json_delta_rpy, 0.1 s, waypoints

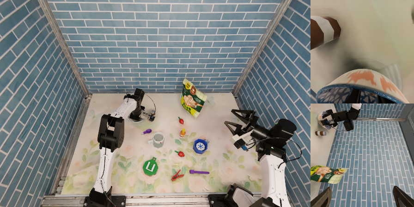R 279 -276 333, 63 78 -2, -2 3 100, 91. L 490 162 31, 20 -4 -98, -90 38 -20, 26. Camera -112 71 916, 63 -2 -77, -2 -100 1

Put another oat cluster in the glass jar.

{"right": {"position": {"x": -0.3, "y": -0.2, "z": -0.5}, "rotation": {"roll": 0.1, "pitch": 0.0, "yaw": 0.0}}, "left": {"position": {"x": -2.8, "y": -1.3, "z": -0.5}, "rotation": {"roll": -0.2, "pitch": 1.7, "yaw": -0.1}, "grip": 0.30}}
